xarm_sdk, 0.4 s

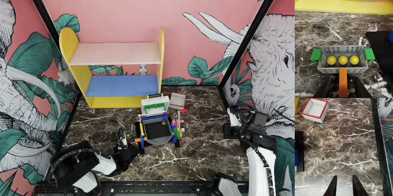R 238 -355 221, 64 -1 -77, 0 -100 1, 23. L 250 177 26, 86 10 -49, 11 -99 0, 37. Camera -112 36 878, 64 0 -77, -1 -100 0
right.set_servo_cartesian([238.3, -354.9, 220.9, 179.4, -39.9, 0.2])
right.set_gripper_position(211)
left.set_servo_cartesian([249.7, 176.5, 25.5, -179.7, -60.4, 6.2])
left.set_gripper_position(338)

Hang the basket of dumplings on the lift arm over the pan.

right.set_servo_cartesian([238.1, -354.7, 221.1, 179.4, -40.0, 0.3])
right.set_gripper_position(214)
left.set_servo_cartesian([249.9, 176.2, 25.8, -179.9, -60.4, 6.4])
left.set_gripper_position(0)
